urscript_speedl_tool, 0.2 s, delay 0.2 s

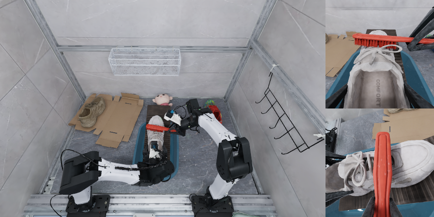R 43 716 450, -77 64 3, 19 18 96, 19. L -31 752 375, -1 24 97, 100 -1 1, 77. Camera 899, 1 76 65, 100 -1 0

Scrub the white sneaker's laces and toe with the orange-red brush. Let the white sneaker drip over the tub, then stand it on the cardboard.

speedl(in_tool([0.012, 0.012, -0.004, 0.11, -0.05, 0.19]), a=5) # right
rq_move(255) # right
speedl(in_tool([0.000, 0.000, 0.000, 0.00, 0.00, 0.00]), a=5) # left
rq_move(156) # left
